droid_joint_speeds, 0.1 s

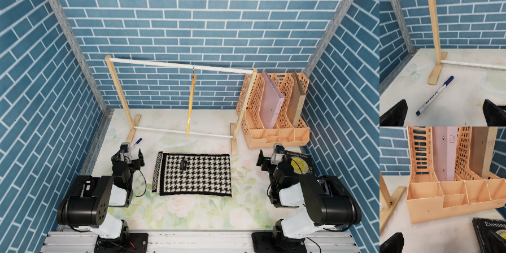R joints -2 90 9 69 8 -3, 353 -345 125, 97 -19 -18, -17 -98 9, 92. L joints 0 89 10 68 -8 1, 356 325 121, 98 13 -17, 12 -99 -4, 89. Camera -132 53 881, 65 -1 -76, 0 -100 1

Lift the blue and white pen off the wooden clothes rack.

[0.00, 0.00, 0.00, 0.00, 0.00, 0.00, 0.00, 0.51, -0.57, 0.37, -1.55, 0.82, 0.36, 0.15]
